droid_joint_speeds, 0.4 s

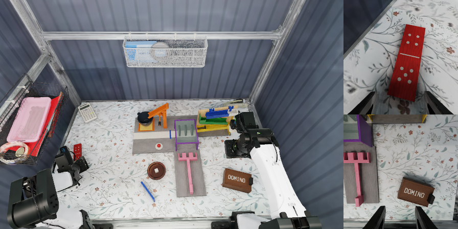R joints 2 72 73 -73 1 1, 255 -298 217, 31 1 -95, 1 -100 0, 39. L joints 22 89 23 19 -5 -3, 304 444 22, 60 34 -72, 49 -87 0, 64. Camera -113 -45 925, 63 0 -78, -2 -100 -1

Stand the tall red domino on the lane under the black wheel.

[0.00, 0.00, 0.00, 0.00, 0.00, 0.00, 0.55, 0.00, 0.16, 0.03, 0.10, 0.00, -0.01, 0.29]
